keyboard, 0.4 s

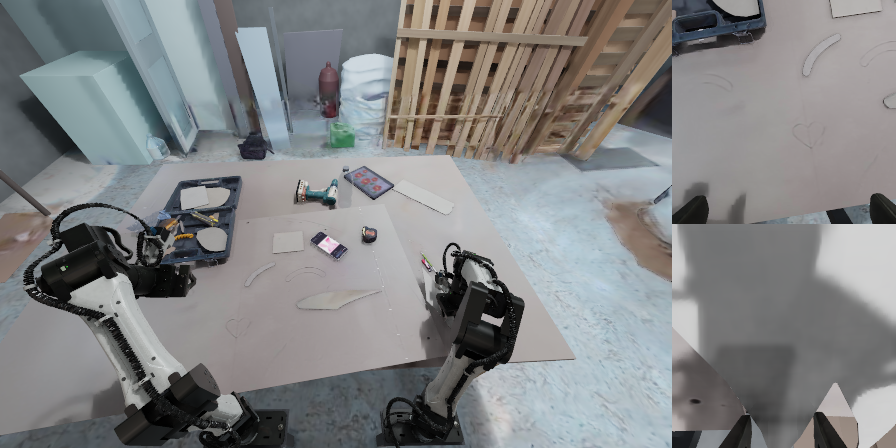R 377 824 342, 3 98 -20, 99 0 16, 37. L -389 537 308, 0 88 48, 100 0 -1, 94. Camera 872, 0 74 68, 100 0 0

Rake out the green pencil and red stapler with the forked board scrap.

R> a1 r3 s23 i1 q1 x37
